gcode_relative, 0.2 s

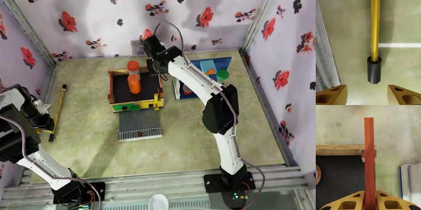R 478 -49 193, 62 3 -78, 7 -100 1, 7. L 263 479 62, -13 3 -99, -3 -100 -3, 37. Camera -117 -19 841, 52 -2 -85, -7 -100 -2

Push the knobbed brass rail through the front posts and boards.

T1 G91 G1 X0.0 Y0.0 Z0.0 A0.0 B0.0 C0.0 S0.0
T2 G91 G1 X0.3 Y-0.3 Z0.0 A0.2 B0.0 C0.2 S38.5
